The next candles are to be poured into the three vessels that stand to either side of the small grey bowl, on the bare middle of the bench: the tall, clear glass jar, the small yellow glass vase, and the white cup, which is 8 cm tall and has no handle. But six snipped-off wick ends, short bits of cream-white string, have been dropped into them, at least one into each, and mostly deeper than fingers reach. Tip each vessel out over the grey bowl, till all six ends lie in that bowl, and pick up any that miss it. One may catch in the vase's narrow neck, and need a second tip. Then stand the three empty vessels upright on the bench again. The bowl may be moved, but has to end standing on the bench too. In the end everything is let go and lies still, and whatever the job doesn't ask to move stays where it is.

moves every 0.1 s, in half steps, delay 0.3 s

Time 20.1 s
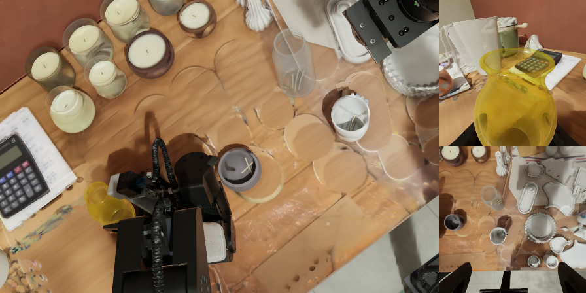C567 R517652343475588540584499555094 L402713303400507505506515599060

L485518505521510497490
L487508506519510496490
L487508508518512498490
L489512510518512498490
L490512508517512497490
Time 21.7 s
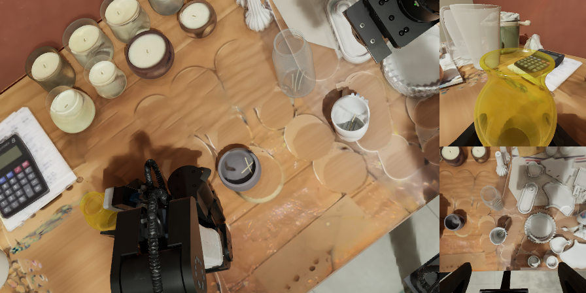C567 R517652343475588540584499555094 L399718302400507506507503600060

hold
hold
hold
L501502498497500501535
L501502498498498499535
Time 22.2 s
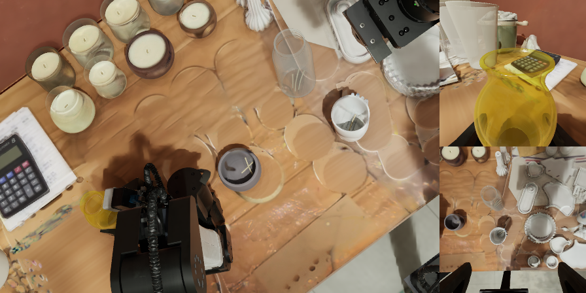C567 R517652343475588540584499555094 L399718303401507509509500600060

L501502498498498499529
hold
hold
hold
L500496500
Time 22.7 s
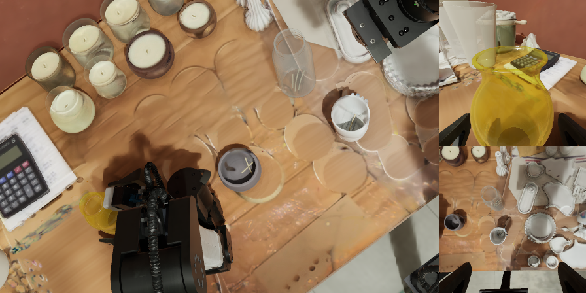C567 R517652343475588540584499555094 L399719303401507510510502599093

R494506487508512505500 L528488497502508497500
R490512475520524510500 L555482493502516494500
R487522461526528515500 L575470484503522492500
R492514464537532517500 L587458488504528491500
R496510476540534519500 L586458485504528491500
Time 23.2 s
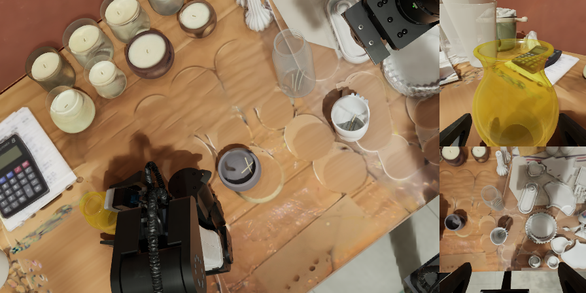C567 R516654342475588539584500554094 L400720302401509510510504599093

R495524482540530519500 L560470484500528486500
R494536487540528519500 L538482489497530483500
R495542485539526521500 L522490493493530481500
R495540490539522521500 L519490496491532480500
R494538494540522523500 L518482498491532480500
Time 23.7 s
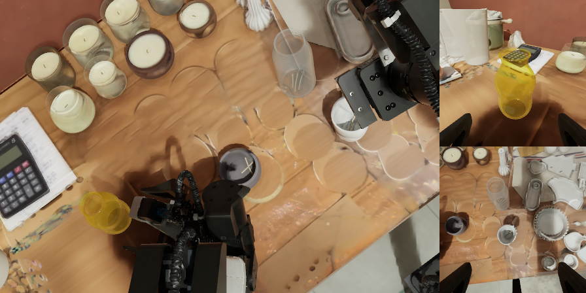C567 R513665329473580553588498547094 L415712298405514527528502596093

R493540496538520522500 L515478495491532480500
R494544498538518522500 L511474490488532478500
R494544501537518524500 L507474486484532477500
R496544502536518526500 L508474484481532478500
R494546506536520526500 L506472480475532479500
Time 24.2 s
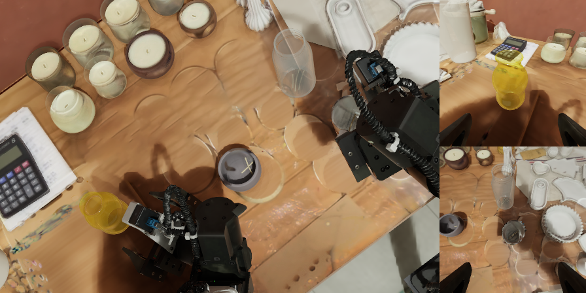C567 R511681320469569566589496546094 L418708296414526543545500589093

R493546510535524527500 L506472476469532478500
R494546513535526527500 L505466474469532478500
R495542518534532529500 L503446478470532476500
R494542524534538529500 L501436477470532476500
R492540526532540528500 L500434474470530476500
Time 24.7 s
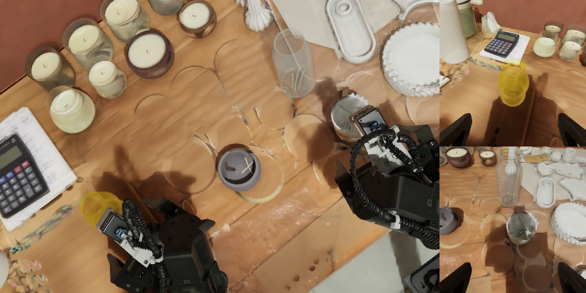C567 R509696317466558574589493546094 L417700292424539552556497583093

R492528526531540530500 L502436471469530475500
R488512526530538534500 L505436467469530475500
R485502526529536536500 L503430466470530476500
R490490520523528534500 L502424463472530477500
R493478514518520531500 L504422464472530477500
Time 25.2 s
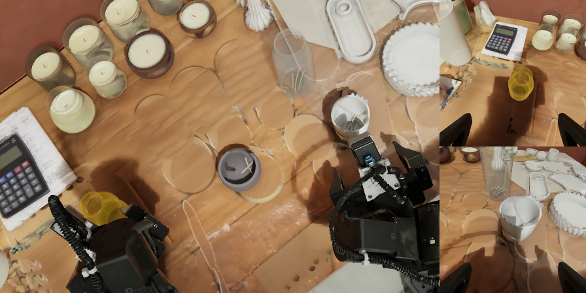C567 R509714318478545587594487531094 L413685286439559553565499576093

R493466510516512530500 L503428466472530477500
R499472509514510519500 L513458477479526481500
R503476507512508510500 L515462477479528481500
R506480506513506506500 L515460477480528482500
R506484506509504504500 L504444479484526485500
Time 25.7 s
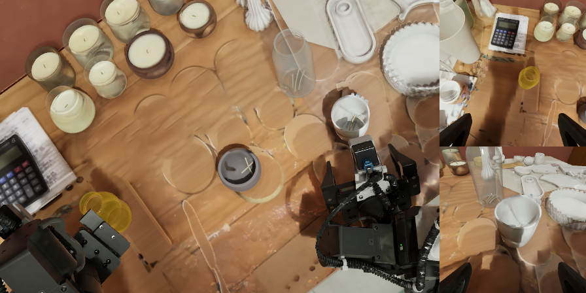C567 R507717320484538591598495519094 L408670279450572548570501571093

R505488503506504502500 L505444482488524490500
R505494503 L512462486489522491500
R504498501 L514472490489522491500
L512474493491520492500
L508472495494518494500
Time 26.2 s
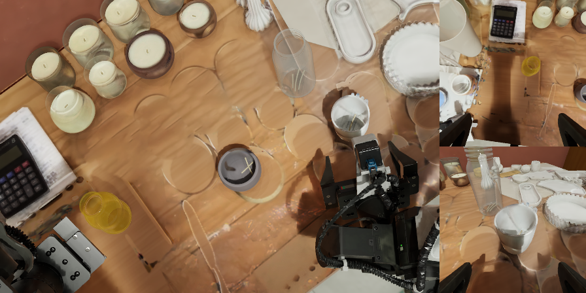C567 R507714321485532593599500516094 L407660274463583542576501565093

L507472497498518496500
L505472496498516496500
L504472498498516496500
L504472498498516496500
L506478502499514497500
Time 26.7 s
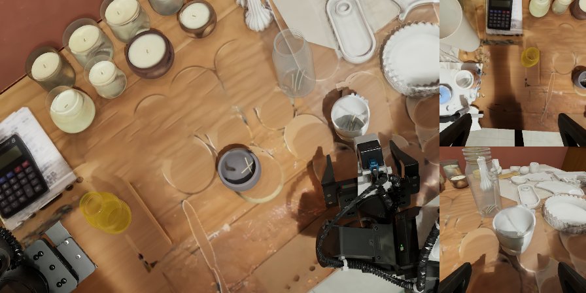C567 R507713321485532594599500516094 L407657271471588538580501560093

L508484503503512499500
L508486505504510501500
L505486508504510501500
L505486508506508502500
L502484508506508502500
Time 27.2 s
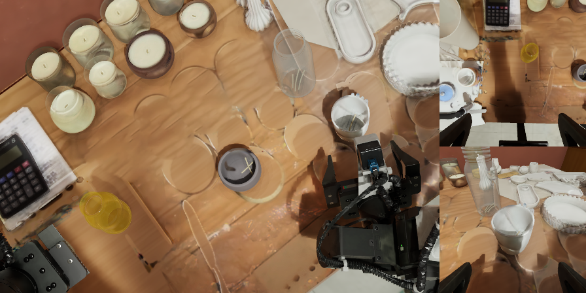C567 R508714321486532594599498516094 L407655270474590536582501557093

L500486507505506503500
L498490506505504503500
L499496504
hold
hold
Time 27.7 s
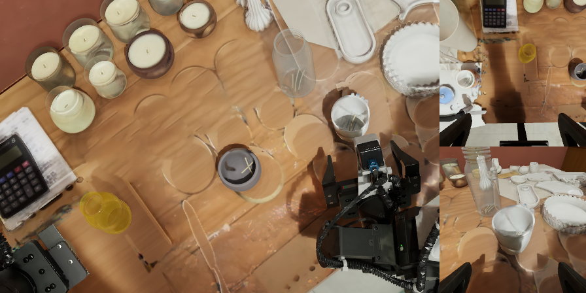C567 R507714321486532594599499516094 L407654270475589538584500554093

hold
R491512525503514499500
R482522550506530502500
R480530575509542501500
R480524585513544506500
R485502564515530514500
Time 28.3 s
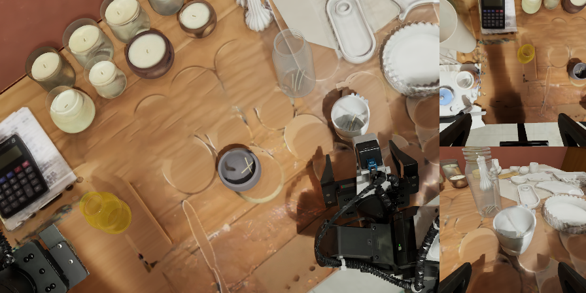C567 R507714322489532594599498513094 L408653271476589539585500553093

R492492549515522510500
R503492540514520504500
R509496534510518499500
R513496528509516497500
R513496516508510495460
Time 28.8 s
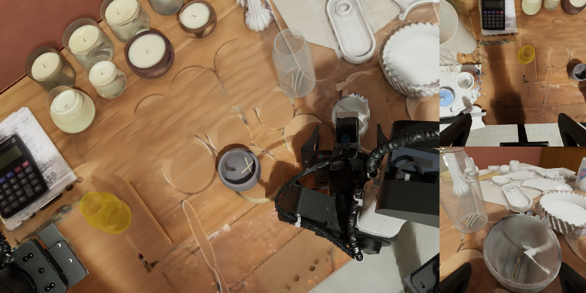C567 R503720335509530595600499491094 L407653271475589539585500553093

R513500509506506494460
R513500506506506494460
R513502506503504495460
R513502506503504495460
R513502506503504495460
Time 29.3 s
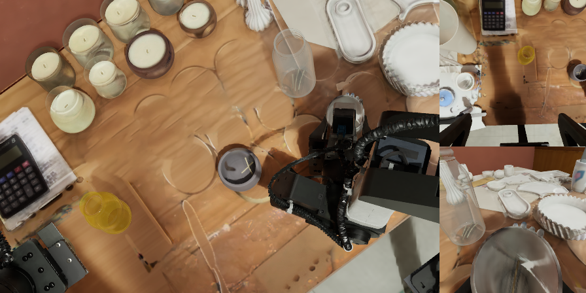C567 R503719338514527595599500485057 L407653271475588539585500553093

R509486501503504492490
R504470498501500491490
R485454490499492480490
R465438484497484472490
R449442479495480463490
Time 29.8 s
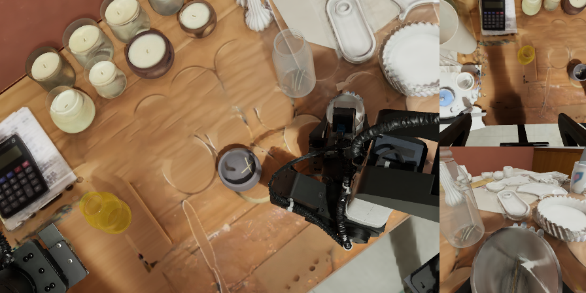C567 R504719339515527595599499484057 L407653271475588539585500553093

R448454473493476455490
R455470470493476448490
R459476471493476445490
R455478470494476446490
R451480473496478447490
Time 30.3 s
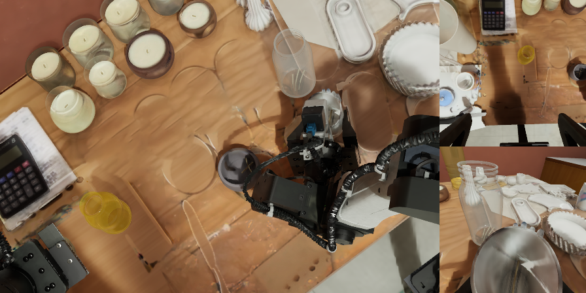C567 R495711336509527596599485495057 L407653271475588539585500553093

R451488473497476446490
R452496471498478444490
R458500473498478444490
R460500477500482450490
R470498480500484457490
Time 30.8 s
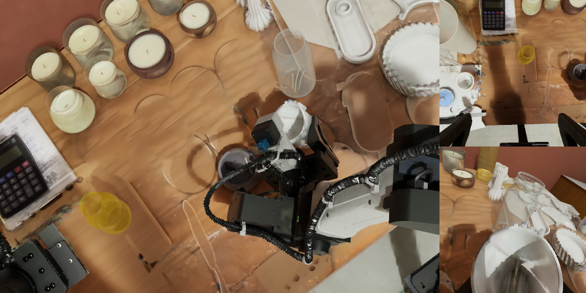C567 R484707332502528596592462509057 L407653271475588539585500553093

R483498486502490468490
R487500487501490472490
R486500488502492475490
R482500488501492477490
R480498487501492479490
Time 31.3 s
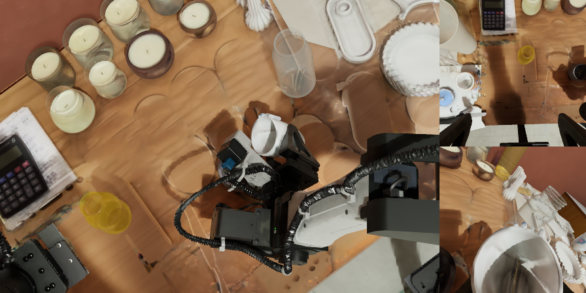C567 R476708328498529596578440520057 L407653271475588539585500553093

R483498486501492479490
R484498487501492479490
R488498490500494481490
R492498490502496487490
R495498492502496489490
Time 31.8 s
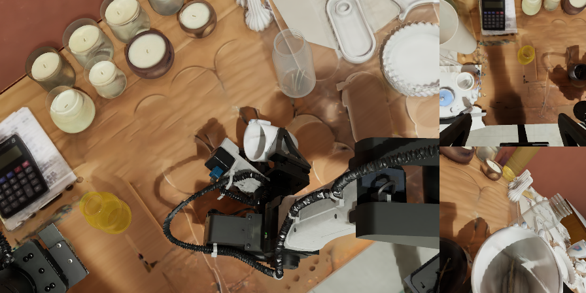C567 R472708327496529596571433523057 L407653271475588539585500553093

R500500493501496491490
R500498493501498491490
R502498494502498494490
R502498494502498494490
R501498496
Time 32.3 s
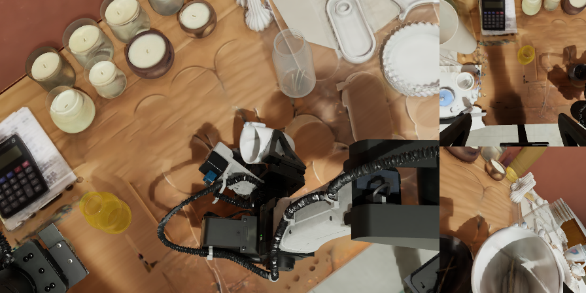C567 R471708326496529596567430524057 L407653271475588539585500553093

hold
hold
hold
hold
hold
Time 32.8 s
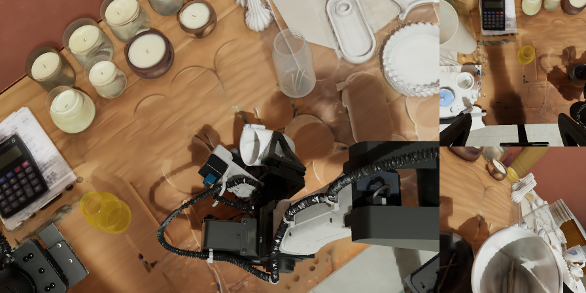C567 R471708325495529596565429525057 L407653271475588539585500553093

hold
R498500499501492469490
R498500499502482442490
R498500499503476416490
R500502500503472404490
R500502500505470398490
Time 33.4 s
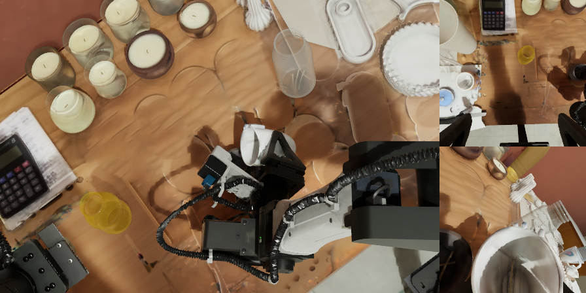C567 R471708325496529596559424525057 L407653271475588539585500553093

R500502500504470395490
R494506506497476410490
R488510511489484426490
R484508513487486439490
R488510511487486444490
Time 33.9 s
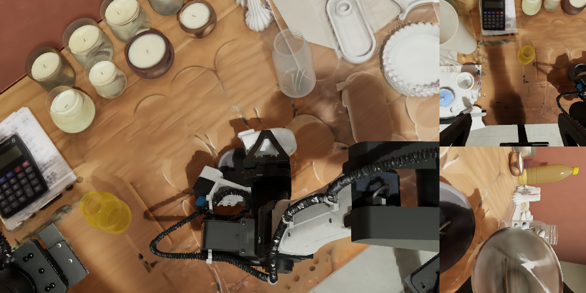C567 R471708325496529596504404529057 L407653271475588539585500553093

R496512509487486444490
R496512507488486445490
R492510505490484446490
R492510505492484447490
R490510505492484447490
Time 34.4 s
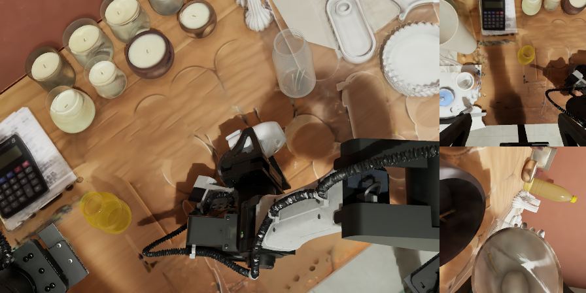C567 R467706326498531595466410528057 L407653271475588539585500553093

R486510503491484449490
R491510503491488463490
R492510502491488463490
R492512502492486461490
R492512502490488467490
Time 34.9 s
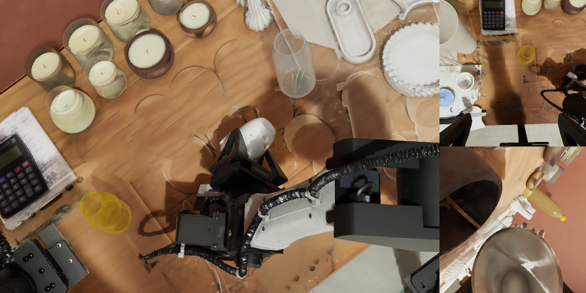C567 R464705327499531595439425524057 L407653271475588539585500553093

R488512500491486466490
R485512497492486461490
R487512498492488468490
R494514498490492479490
R500514500490496489490
